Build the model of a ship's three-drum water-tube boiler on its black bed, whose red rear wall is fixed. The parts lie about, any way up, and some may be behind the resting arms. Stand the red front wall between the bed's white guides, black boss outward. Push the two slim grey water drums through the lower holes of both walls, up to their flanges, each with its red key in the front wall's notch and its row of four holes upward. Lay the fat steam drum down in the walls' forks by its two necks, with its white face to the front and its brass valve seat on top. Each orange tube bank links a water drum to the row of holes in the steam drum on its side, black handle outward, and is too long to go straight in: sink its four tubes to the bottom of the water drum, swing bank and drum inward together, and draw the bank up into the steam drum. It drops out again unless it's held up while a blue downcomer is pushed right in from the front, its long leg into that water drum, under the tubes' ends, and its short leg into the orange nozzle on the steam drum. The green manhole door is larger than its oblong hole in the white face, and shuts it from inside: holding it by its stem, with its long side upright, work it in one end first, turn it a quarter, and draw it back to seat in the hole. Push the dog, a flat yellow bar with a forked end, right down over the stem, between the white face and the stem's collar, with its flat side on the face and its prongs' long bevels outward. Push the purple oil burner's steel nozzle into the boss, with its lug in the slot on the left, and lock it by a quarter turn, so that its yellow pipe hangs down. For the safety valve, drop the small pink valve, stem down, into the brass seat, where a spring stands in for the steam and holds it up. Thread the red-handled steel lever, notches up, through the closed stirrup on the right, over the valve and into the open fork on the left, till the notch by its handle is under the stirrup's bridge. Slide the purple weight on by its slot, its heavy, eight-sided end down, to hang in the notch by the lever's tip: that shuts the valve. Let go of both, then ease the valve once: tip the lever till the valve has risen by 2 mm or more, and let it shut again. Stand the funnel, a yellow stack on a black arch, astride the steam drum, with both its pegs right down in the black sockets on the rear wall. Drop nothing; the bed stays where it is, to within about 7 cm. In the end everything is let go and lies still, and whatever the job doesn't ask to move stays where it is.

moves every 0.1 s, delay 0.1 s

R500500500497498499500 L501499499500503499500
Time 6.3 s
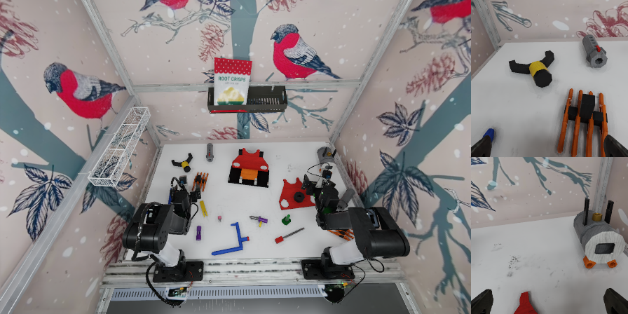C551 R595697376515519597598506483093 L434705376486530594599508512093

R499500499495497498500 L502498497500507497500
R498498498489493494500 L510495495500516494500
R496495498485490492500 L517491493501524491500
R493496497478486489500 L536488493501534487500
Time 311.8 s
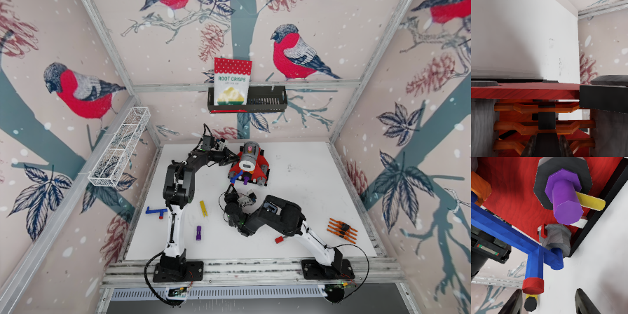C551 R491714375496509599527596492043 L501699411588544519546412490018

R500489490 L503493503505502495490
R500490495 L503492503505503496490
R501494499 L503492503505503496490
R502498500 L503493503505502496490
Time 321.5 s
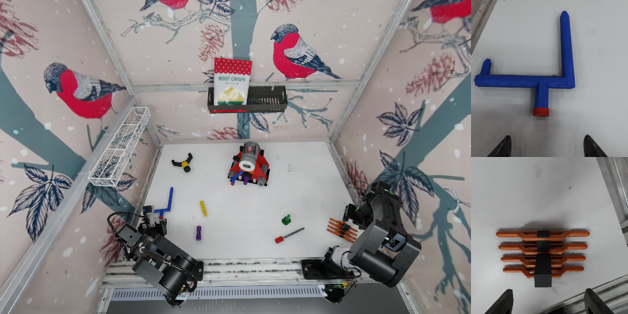C551 R621709320503600502585498448059 L403719335496566575599495510059

R493505496498501503500 L496497502
R493505496498501503500 L497498502
R493505496498500503500 L498499502
R493505496498501503500 L498499501
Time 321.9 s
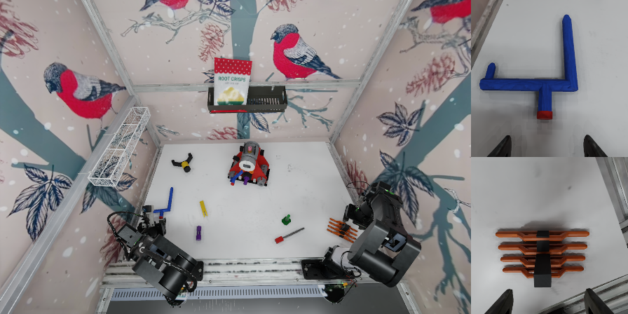C551 R622709320503600502585498448059 L403718335494565576599497510059

R493505496498501503500
R493505496498501503500
R493505496498501503500 L498499501
R493505495498501503500
R494504496498500502500
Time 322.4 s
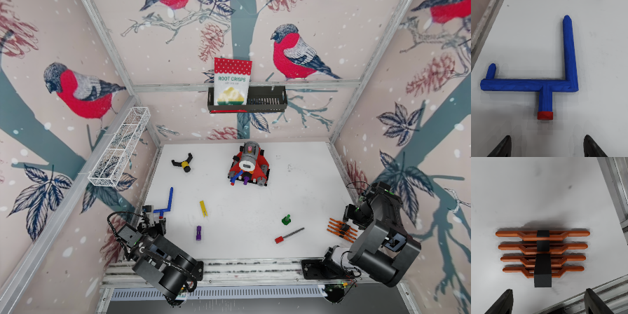C551 R621709320503600502585498448059 L402718336494565576599497510059

R496502497
R497501498
R497501498
R496508498 L499503503
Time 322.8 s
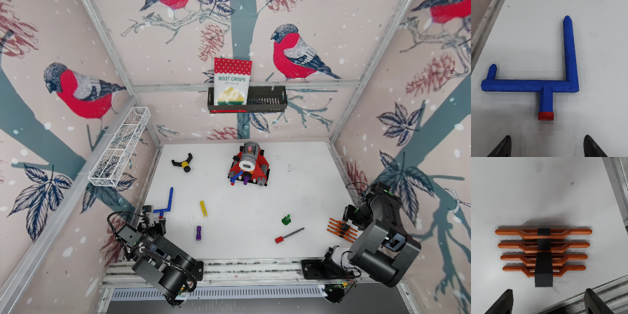C551 R621709319502600501585499448059 L402718336494564576599498510059

R496515499499500502500 L499506505
R496520499 L500510507
R497521501 L498510508500500500500
R499520503 L496508509
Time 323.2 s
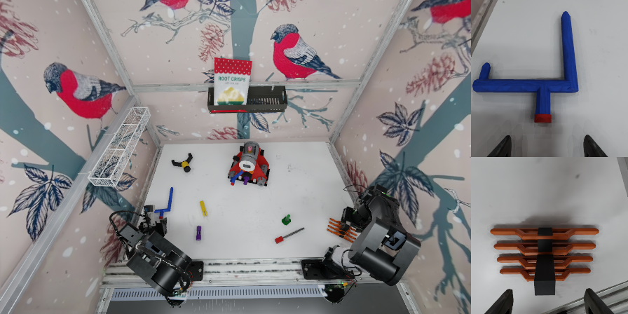C551 R620714318500600500585499448059 L403721337496565576600496508059

R500519504 L494507510
R500516504 L494505510
R500514504 L494505510
R500509503 L494504510502499502500
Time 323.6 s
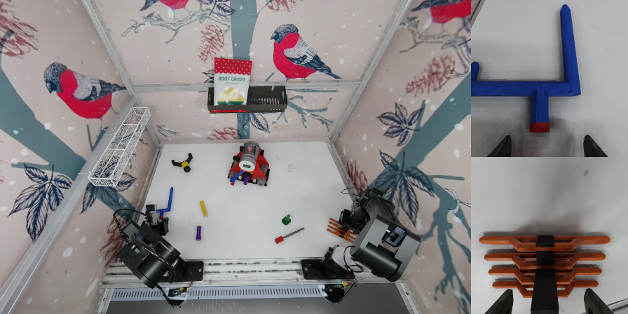C551 R620719318500600500585500448059 L403724339497566575600496508059

R499505503 L494503510
R499502502 L495503510
R498502501 L495503511
R497502500 L495503510
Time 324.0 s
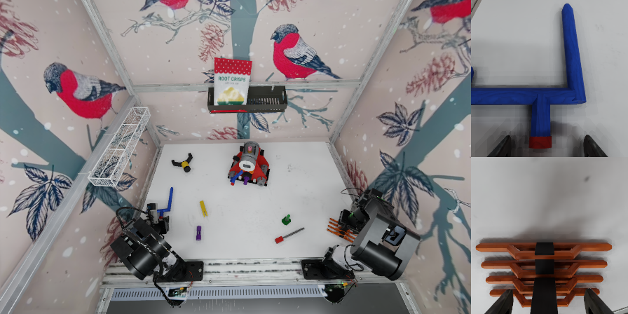C551 R620721319501600501585499448059 L403727342497565576600496507059

R497502500 L494503509
R497502500 L496502505
R497502499 L497502502
R497502499 L498502500
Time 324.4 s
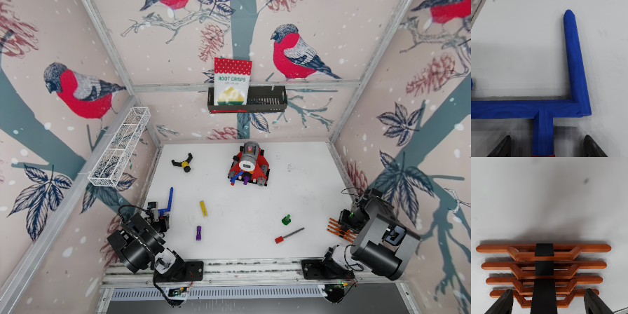C551 R620721319501600501585499448059 L402727345496564577600498507059

R497502499 L498502500
R496502499 L498502500
R496502499 L499502499
R496502499 L499502499
